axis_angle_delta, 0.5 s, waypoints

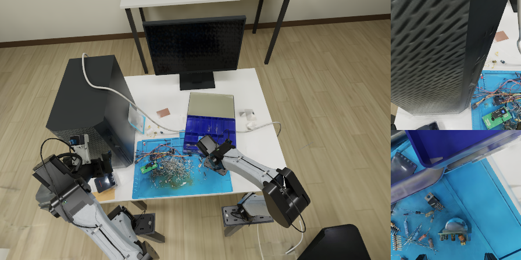R 208 -144 57, 26 -6 -96, -54 -83 -9, 46. L 189 292 299, 84 0 -55, 0 -100 0, 92. Camera -141 -42 931, 53 -2 -85, -8 -100 -3

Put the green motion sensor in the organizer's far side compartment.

right position: 1.1 0.3 -4.1; rotation: -0.60 0.77 0.24 5.9; gripper: 4.6
left position: 0.0 0.0 0.0
